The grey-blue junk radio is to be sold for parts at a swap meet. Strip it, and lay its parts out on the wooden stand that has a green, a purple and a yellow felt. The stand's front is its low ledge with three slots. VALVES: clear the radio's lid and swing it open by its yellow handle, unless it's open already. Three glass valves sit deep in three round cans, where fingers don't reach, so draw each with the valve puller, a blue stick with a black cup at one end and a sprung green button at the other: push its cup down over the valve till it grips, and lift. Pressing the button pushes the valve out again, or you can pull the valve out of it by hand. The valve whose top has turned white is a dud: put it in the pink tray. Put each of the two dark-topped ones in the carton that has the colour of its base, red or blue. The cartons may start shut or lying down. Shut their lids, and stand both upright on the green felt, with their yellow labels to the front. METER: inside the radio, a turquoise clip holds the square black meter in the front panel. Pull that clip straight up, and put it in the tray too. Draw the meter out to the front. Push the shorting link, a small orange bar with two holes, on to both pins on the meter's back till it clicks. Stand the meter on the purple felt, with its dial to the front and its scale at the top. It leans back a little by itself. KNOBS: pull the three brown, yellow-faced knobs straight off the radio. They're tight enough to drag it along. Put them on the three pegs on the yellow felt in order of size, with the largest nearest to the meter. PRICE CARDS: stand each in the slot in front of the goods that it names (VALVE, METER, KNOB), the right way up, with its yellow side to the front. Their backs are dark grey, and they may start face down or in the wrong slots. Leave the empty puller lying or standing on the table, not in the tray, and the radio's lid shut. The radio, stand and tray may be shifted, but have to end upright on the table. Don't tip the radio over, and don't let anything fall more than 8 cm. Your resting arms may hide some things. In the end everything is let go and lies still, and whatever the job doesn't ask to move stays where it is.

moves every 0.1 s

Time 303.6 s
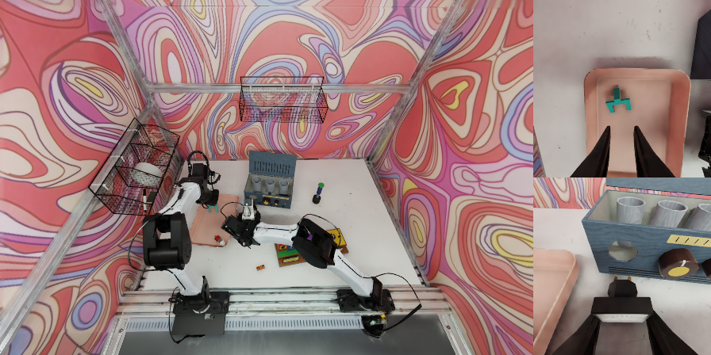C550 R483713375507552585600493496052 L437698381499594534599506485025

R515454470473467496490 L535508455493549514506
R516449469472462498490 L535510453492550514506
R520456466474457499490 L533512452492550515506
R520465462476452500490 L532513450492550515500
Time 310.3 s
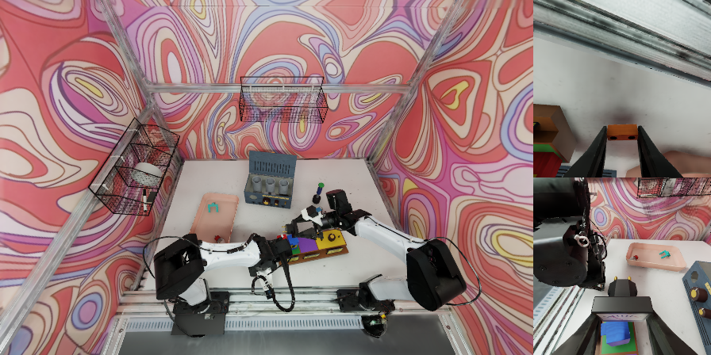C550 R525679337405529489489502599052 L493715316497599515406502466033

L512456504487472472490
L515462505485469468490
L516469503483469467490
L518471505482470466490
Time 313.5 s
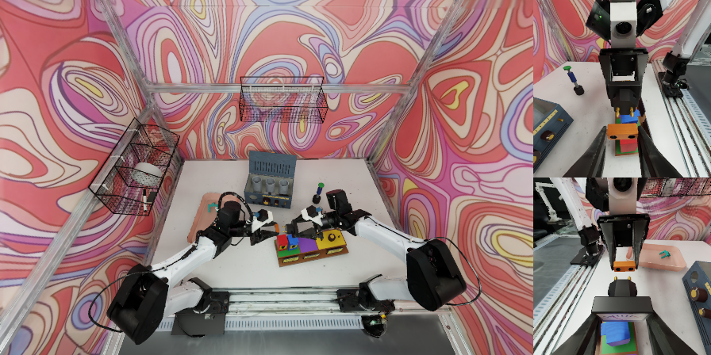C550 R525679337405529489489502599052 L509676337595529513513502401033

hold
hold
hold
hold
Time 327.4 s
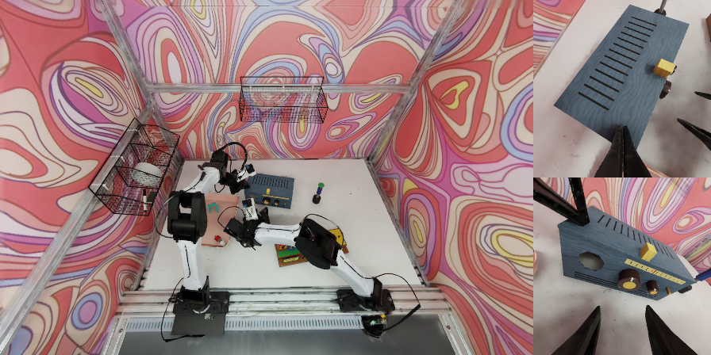C550 R494705375528532591590458488051 L478694400563574523532503405000

R507496503502502495500 L500508494496500501500
R507496503502502495500 L500508494496500501500
R507497503501502495500 L500508494496500501500
R505498502501501496500 L500508494496500501500
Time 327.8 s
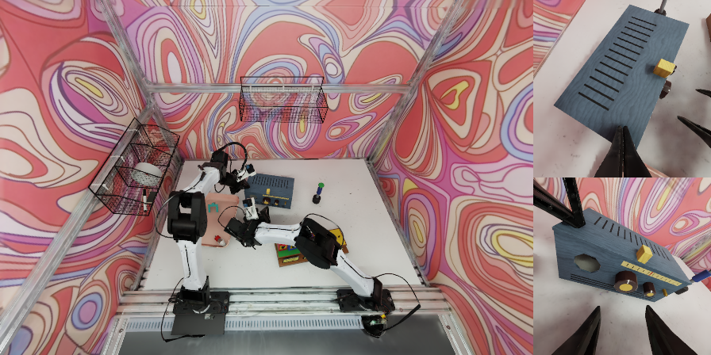C550 R495704376529529591588456486051 L478694400563574523532503405000

R503499501500501497500 L500508494496500501500
L500507494496500501500
L500508494496500501500
L500508494496500501500
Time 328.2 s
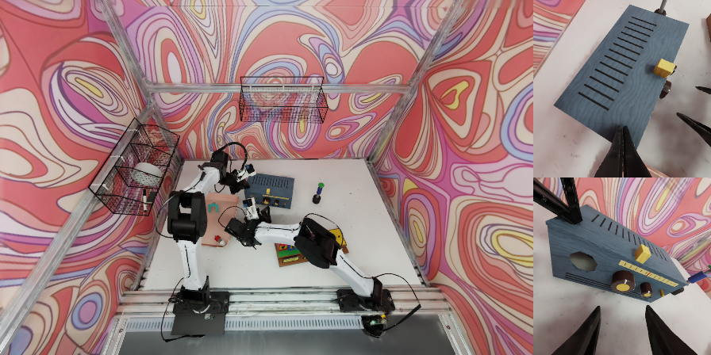C550 R496704376531529591587452485051 L478694400563574523532503405000

R498499500 L500508494496500501500
R498499500 L500508494496500501500
L500508494496500501500
L500508494496500501500
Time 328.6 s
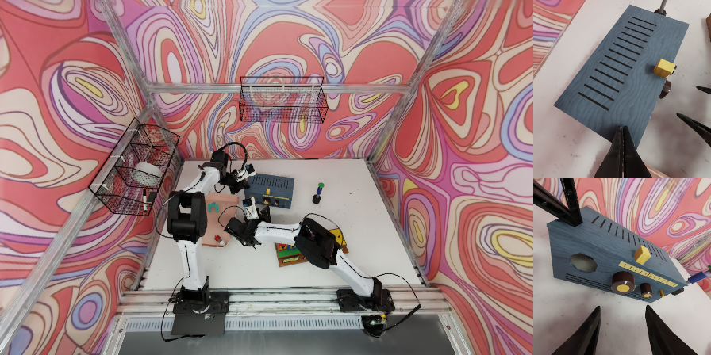C550 R496704376531529591587453485051 L478694400563574523532503405000

L500507494496500501500
L501498495495498500500
L502488496495496500500
L508483503495488501500
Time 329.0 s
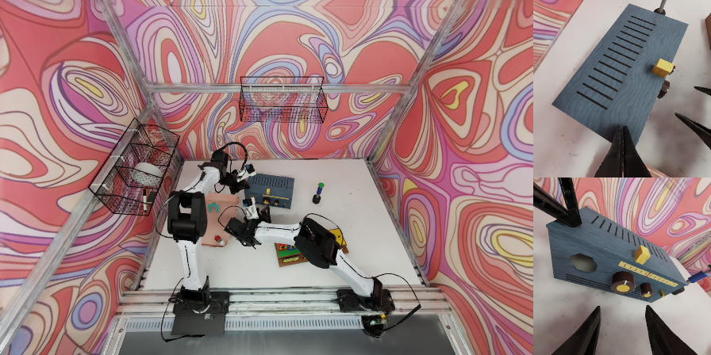C550 R496704376531529591587454485051 L478694399562575522533500406000

L513479511496480503500
L523481516496470505500
L530482518495463506500
L541482521496457506500
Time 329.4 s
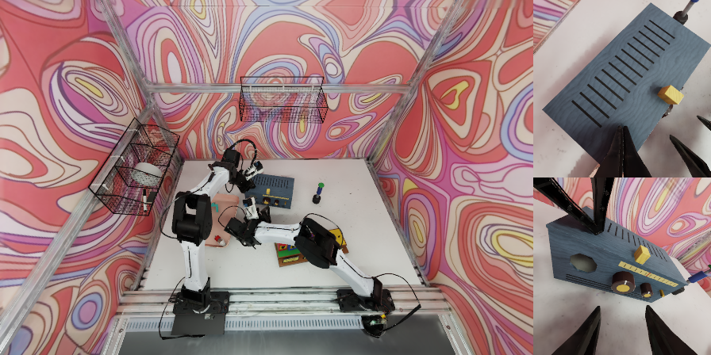C550 R496704376531529591587454485051 L487694400550582528554496416000

L546482524497453506500
L544482525499457506500
L538486525500462505500
L525492522499470502500
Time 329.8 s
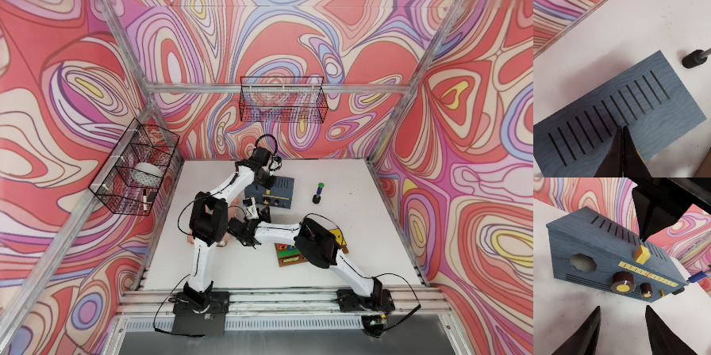C550 R496704376531529591587454485051 L506691404533586539577499436000

L518494519500478500500
L509499519501484500500
L507502518502489500500
R501501509 L503505515502493500500
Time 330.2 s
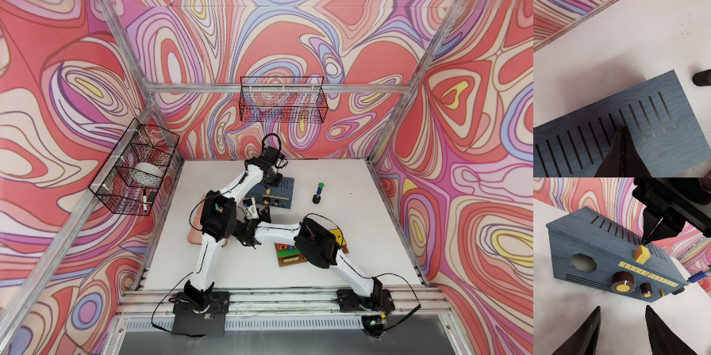C550 R496704376531529591587454485051 L510694408526587541585500447000

R502503518501501501500 L504507511502495499500
R505505524 L500514506499496501500
R507507527 L497525503496496503500
R507507523 L494536500494496504500
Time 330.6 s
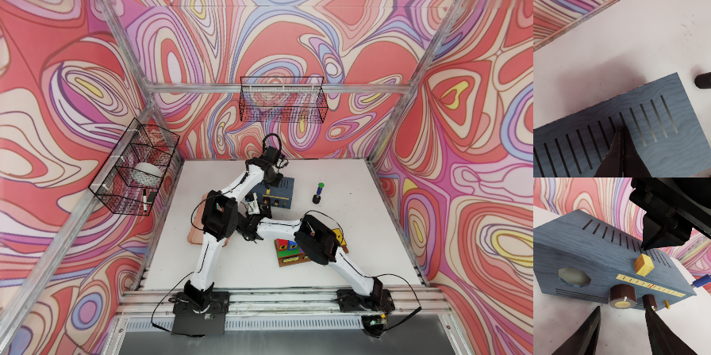C550 R497704382533527591588455482051 L510694408525587541585500447000

R505509517499499500500 L491546496491496506500
R505512511497499499500 L490552495490496507500
R505513509497498499500 L489557493488496508500
R503512505496498498500 L489556493489496508500
